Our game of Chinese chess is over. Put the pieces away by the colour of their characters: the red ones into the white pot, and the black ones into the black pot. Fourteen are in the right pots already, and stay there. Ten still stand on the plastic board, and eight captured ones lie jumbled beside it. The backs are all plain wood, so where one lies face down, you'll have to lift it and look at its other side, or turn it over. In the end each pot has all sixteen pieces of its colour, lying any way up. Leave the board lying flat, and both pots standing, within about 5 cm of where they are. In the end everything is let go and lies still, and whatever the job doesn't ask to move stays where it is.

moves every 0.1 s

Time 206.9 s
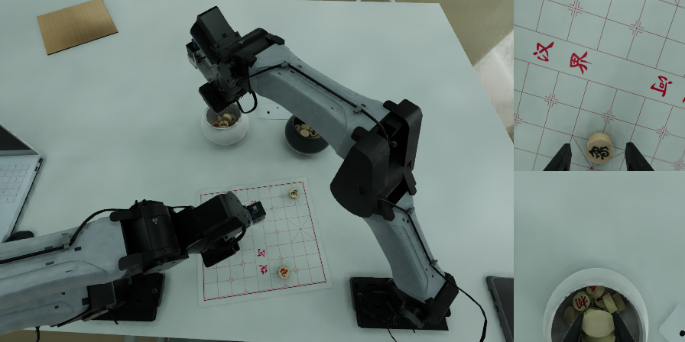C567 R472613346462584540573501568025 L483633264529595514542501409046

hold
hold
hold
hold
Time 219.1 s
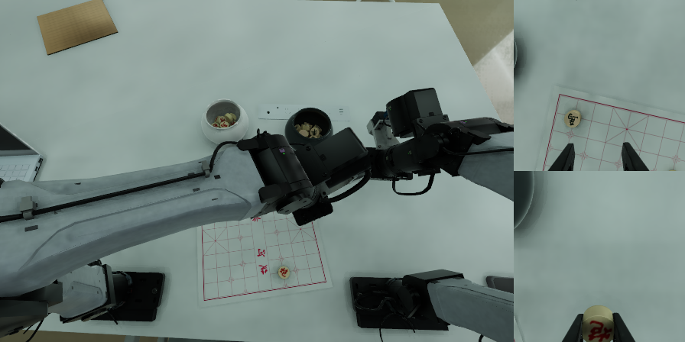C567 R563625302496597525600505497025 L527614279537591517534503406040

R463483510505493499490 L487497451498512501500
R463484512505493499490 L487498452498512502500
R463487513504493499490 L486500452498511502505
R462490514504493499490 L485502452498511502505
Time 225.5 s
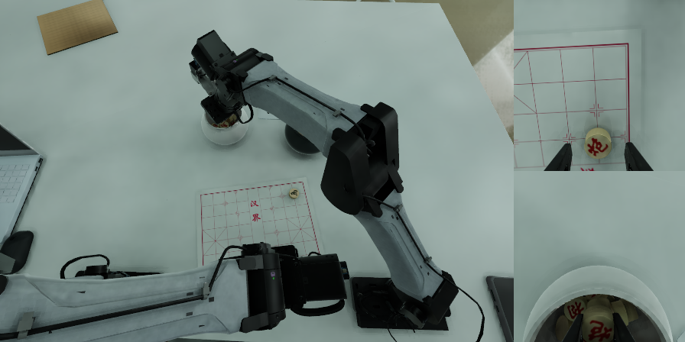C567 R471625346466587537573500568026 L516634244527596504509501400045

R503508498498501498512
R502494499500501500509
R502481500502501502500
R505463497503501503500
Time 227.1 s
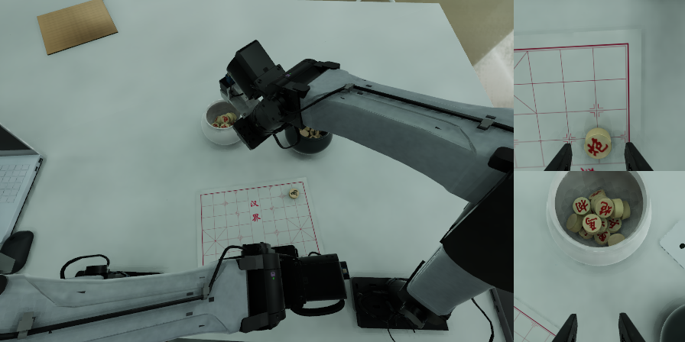C567 R494615321471590531573500568037 L516634244527596504509501400045

R530499472500501499505
R530501472499501499500
R531501472499501499500
R530502474499501499500
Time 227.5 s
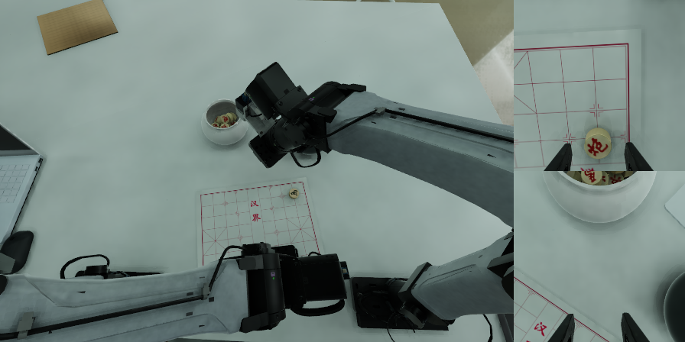C567 R503618311473592529574500568041 L516634244527596504509501400045

R531504473499501498500
R531505473499501498500
R531506472
R530507473499501499505
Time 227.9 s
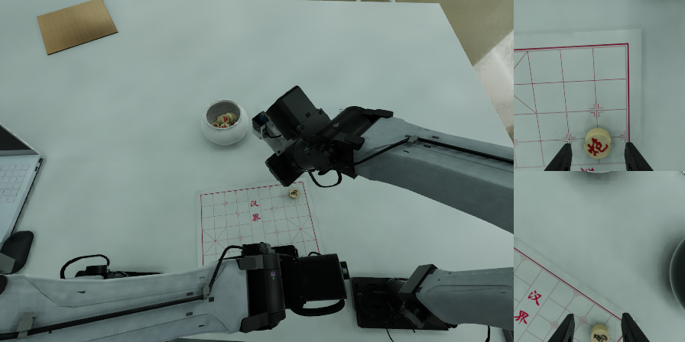C567 R512622301475593526574500568042 L516634244527596504509501400045

R528507476499501499505
R523509481
R520511483500501499500
R514512488499501499500
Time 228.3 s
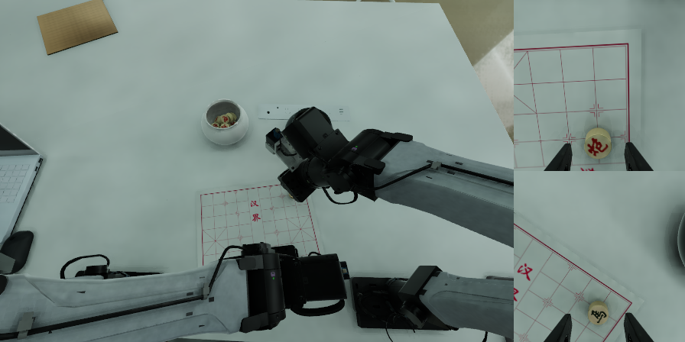C567 R519626295477594525574500567045 L516634244527596504509501400045

R510512493
R506507497
R506509497499501499500
R506509496498501498500
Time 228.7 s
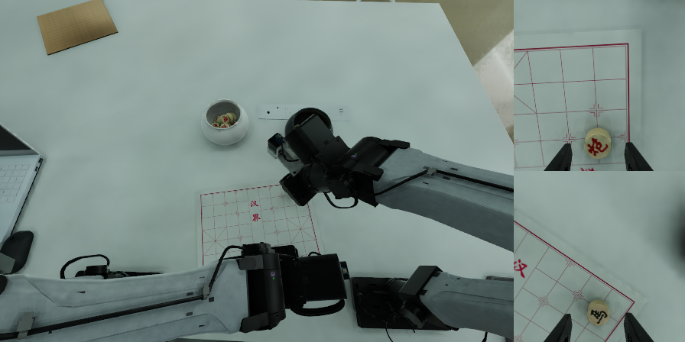C567 R519628294477594525574500567045 L516634244527596504509501400045

R507509496498501498500
R508512494497501497500
R509514494496501496500
R508512494497501497500
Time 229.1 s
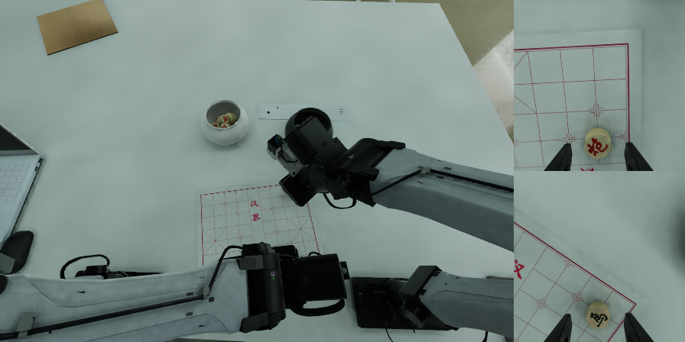C567 R520630294478594524574500567045 L516633244527596504509501400045

R508511494497501497500
R508510494497501497500
R508510494497501497500
R509511494497501497500
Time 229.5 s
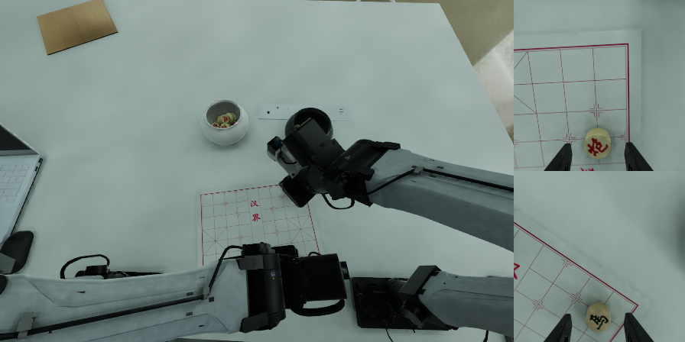C567 R520631294478595524574500567045 L516633244527596504509501400045

R509510494497501497500
R508508494497501497500
R508506495498501497500
R508506495498501497500
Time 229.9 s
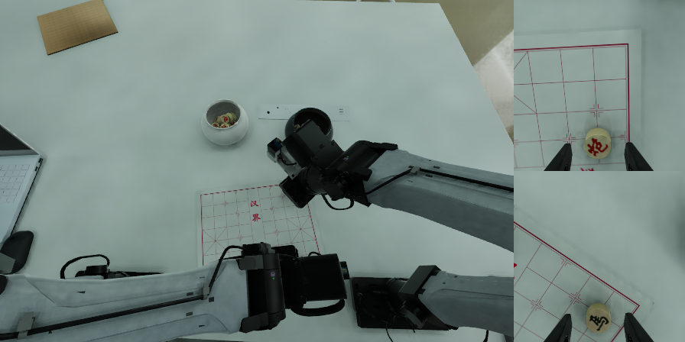C567 R520632294479595523574500567045 L516633244527596504509501400045

R507505495498501498500
R508505495498501498500
R507505496498501498500
R505503497
R503501498
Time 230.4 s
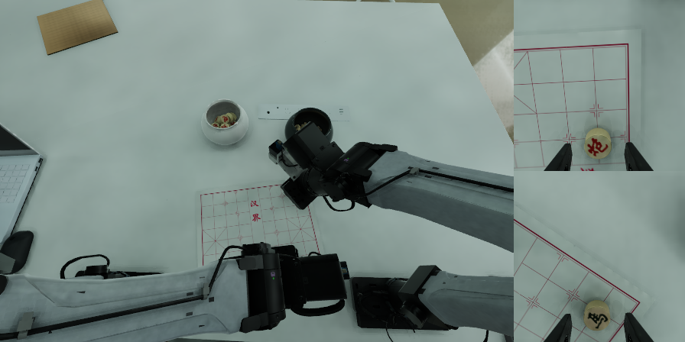C567 R521633293480595522574500567045 L516633244527596504509501400045

R503501498
R502501498
hold
hold
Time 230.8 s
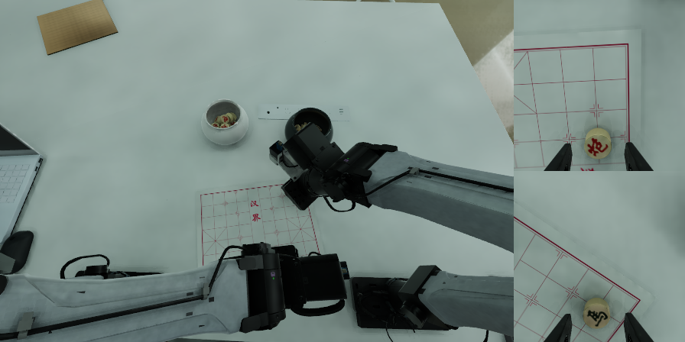C567 R522634292481596521574500567045 L516633244527596504509501400045

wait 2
R499506500499499499500 L500505500
R497512500498499498500 L500511500500500502500
R499516498497499497500 L497516500500500504500
R499517498497499497500 L494521500499500506500
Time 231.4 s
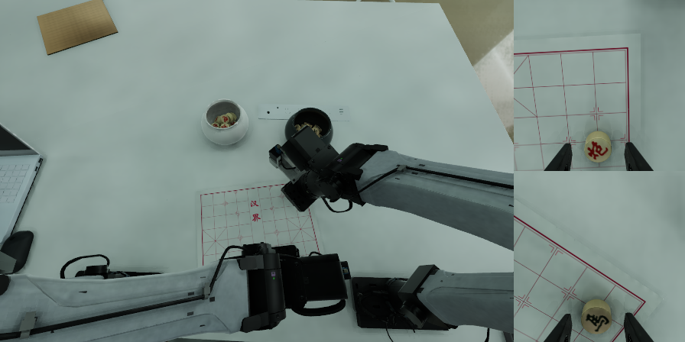C567 R523638291484597518574500567045 L517634244527596504509501400045

R499512499498500498500 L492523500499500507500
R500510499498500498500 L491522500499500507500
R500509499498500498491 L492518500499500506491
R500507499498500499491 L492517500499500506491
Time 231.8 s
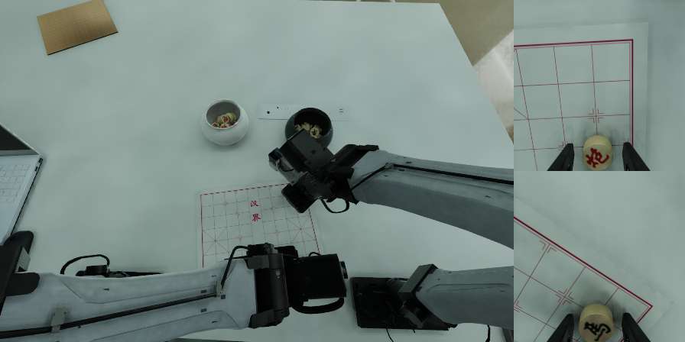C567 R523640291486598515574500567039 L516637244524597503509501400039

R499506499499499499473 L492516500499500506473
R499506499499499499477 L493515500500500505477
R500506499499500499488 L493504501500500505488
R500505499499500499490 L492496503500500505491
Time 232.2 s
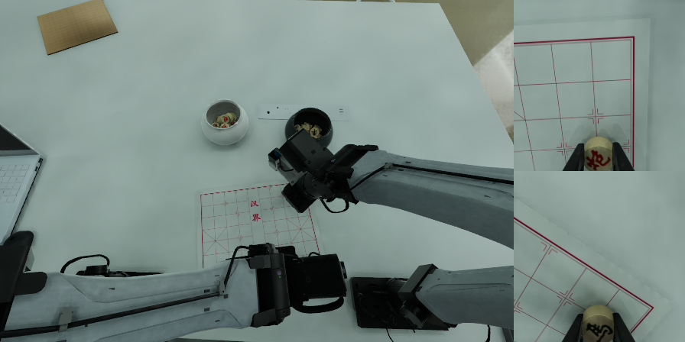C567 R523640291485598515574501567025 L516637243523597503509501400024

R500497500499500499490 L488486514500497504491
R500488500499499499490 L484480525500495503491
R502475508498502498490 L481478531501493502490
R503463517498504498490 L482477534501493501490
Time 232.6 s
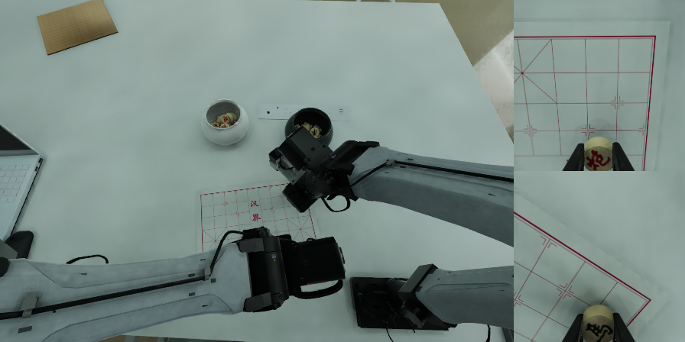C567 R524638291488598513575501566025 L513632250523597505515501401024

R503459522499505499490 L484483527501494501490
R506462523498506498490 L483486528501494501490
R510467521495507497490 L482487531501493501490
R509476516495506497490 L484489526501494501490
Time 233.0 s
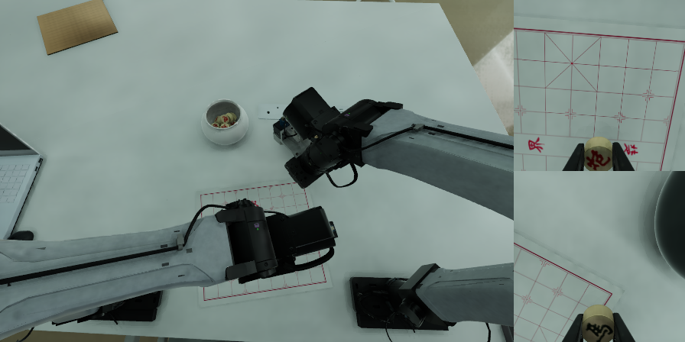C567 R525625301488598515580501560025 L510627259524597507523502403024

R510481519494506496490 L483488529501493501490
R511483520493507495490 L483487531501492501490
R511481529493509495490 L481485538502489500490
R512480533494510496490 L480484541502488499490
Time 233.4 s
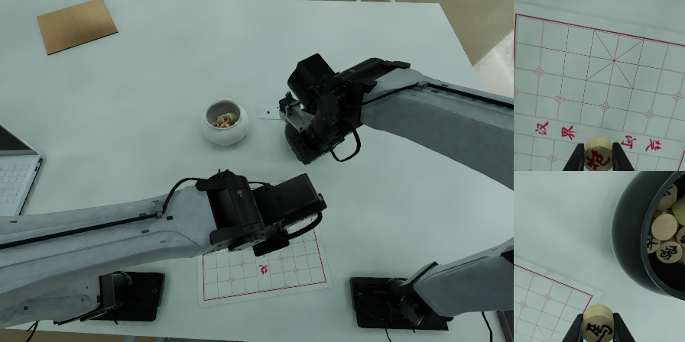C567 R527619311492599511585501553025 L506623269524596511533502406024

R513484531493509496490 L480484541502488499490
R513487528493509496490 L480485541502488499490
R512492524493508496490 L480487541502488499490
R510494521494507496490 L480488540502488499490
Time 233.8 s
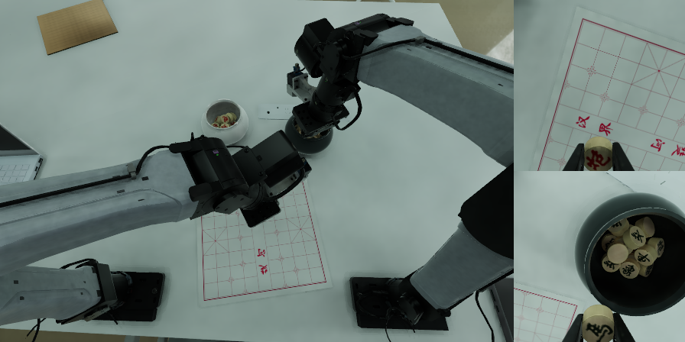C567 R530615323495600508590501544025 L502619282525595516546502411024

R509496516494505497490 L480489540502488499490
R508497515495505497490 L480489541502487499490
R507498512496504497490 L480490542502487499490
R506499511497503498490 L480492541502487499490
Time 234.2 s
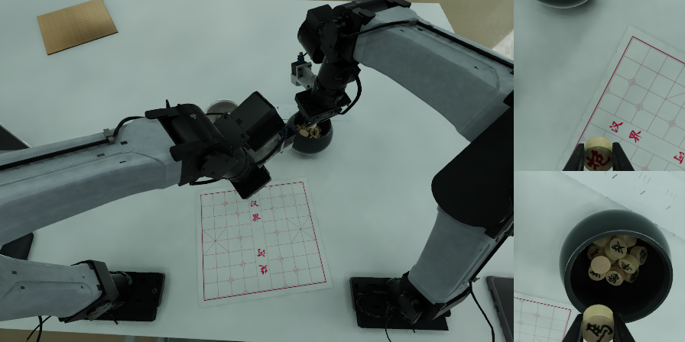C567 R532614329497600505592501540025 L497614296527594522559503419024

R505499509497503498490 L480496541501487500490
R505500508497502498490 L480500541501487500490
R504500508498502498490 L480503542500486501490
R504500506 L480506542499486501490
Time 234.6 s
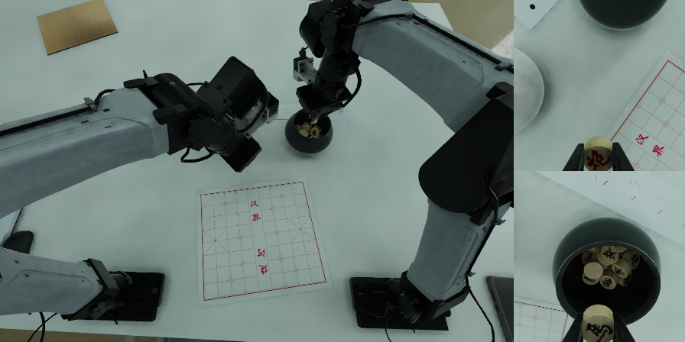C567 R533614331498600503592501538025 L493611307527592528568503427024

R503500505 L481506543500486500490
R503500506 L480507543500486500490
R502501505 L481508543500486500490
R502501503 L482508545500486500490
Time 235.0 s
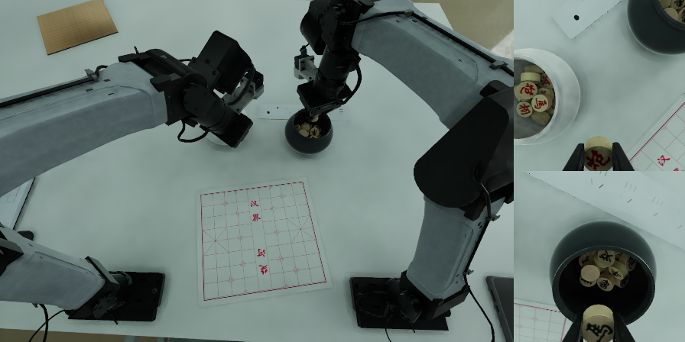C567 R534614333498600503593501537025 L487610322524591533578502438024

R501501502 L482509544500487500490
L482509542500488500490
R501501502 L483511537500489500490
R501501502 L484511533500491500490
